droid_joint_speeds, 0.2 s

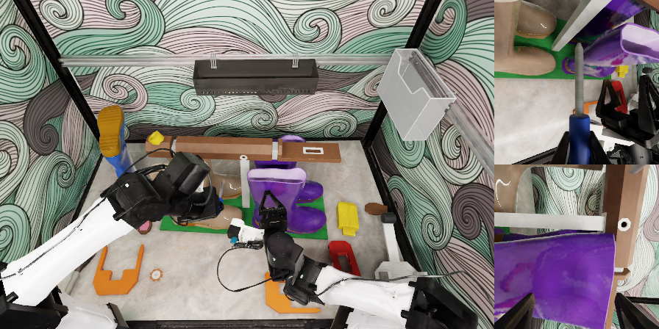R joints 57 66 26 35 50 -88, 279 -103 236, 99 12 -4, 4 3 100, 80. L joints -51 83 94 -65 -1 -52, 235 27 292, 40 -44 -80, -6 -89 46, 18. Camera -127 -56 888, 64 1 -77, 0 -100 -1

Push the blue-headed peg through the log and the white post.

[0.00, 0.00, 0.00, 0.00, 0.00, 0.00, 0.13, -0.10, 0.30, 0.37, 0.09, -0.08, -0.09, 1.00]
